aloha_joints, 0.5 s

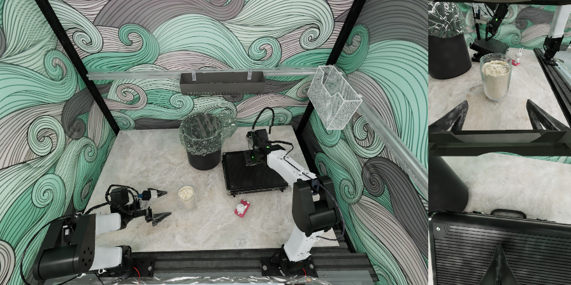R joints 12 101 74 -29 0 0, 438 -205 118, 55 13 -83, 22 -98 -1, 0. L joints 8 79 12 19 75 45, 224 174 91, 32 -93 -19, -94 -33 2, 95. Camera -114 -41 868, 65 1 -76, -1 -100 -2
[0.146, 1.375, 0.216, 0.338, 1.304, 0.784, 1.00, 0.203, 1.755, 1.288, -0.513, -0.007, 0.005, 0.00]

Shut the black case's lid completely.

[0.146, 1.375, 0.216, 0.338, 1.304, 0.784, 1.00, 0.196, 1.905, 1.310, -0.454, -0.006, 0.002, 0.00]
